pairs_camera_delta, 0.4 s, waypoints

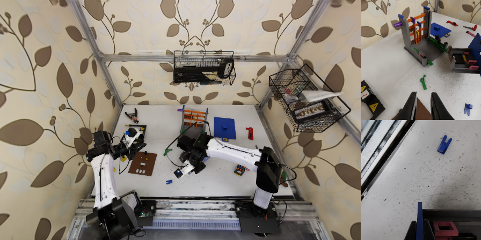R 55 262 779, -16 71 69, -61 -62 50, 6. L -187 117 740, 71 -17 68, 62 61 -50, 20. Camera 889, -1 -63 -78

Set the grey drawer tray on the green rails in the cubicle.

R: position x=-55 y=-17 z=+27 rotation rx=-0.3 ry=+21.3 rz=+27.0 grip=-6 | L: position x=+0 y=+0 z=+0 grip=+1
